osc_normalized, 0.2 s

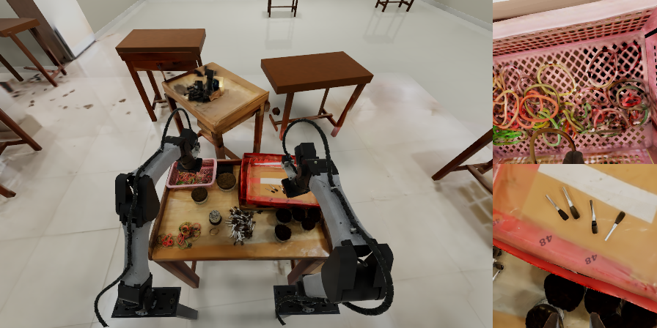R 321 -237 186, 34 12 -93, 31 -95 -1, 22. L 495 167 87, 25 -4 -97, -16 -99 0, 2. Camera -81 -69 816, 65 -1 -76, -1 -100 0

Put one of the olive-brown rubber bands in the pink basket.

[0.000, 0.000, 0.000, 0.000, 0.000, 0.000, 0.53, 0.019, -0.001, -0.041, -0.007, -0.010, 0.005, 1.00]
